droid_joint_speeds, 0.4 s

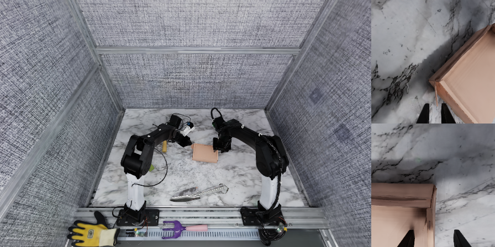R joints 25 115 88 -60 -5 33, 344 -128 47, 0 8 -100, -14 -99 -8, 42. L joints -22 116 81 -30 32 15, 393 48 60, 13 -62 -77, -72 -59 36, 13. Camera -124 72 881, 64 0 -77, 0 -100 0

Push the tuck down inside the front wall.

[0.00, 0.00, 0.00, 0.00, 0.00, 0.00, 0.55, 0.07, 0.26, 0.26, -0.21, 0.35, 0.41, 0.86]
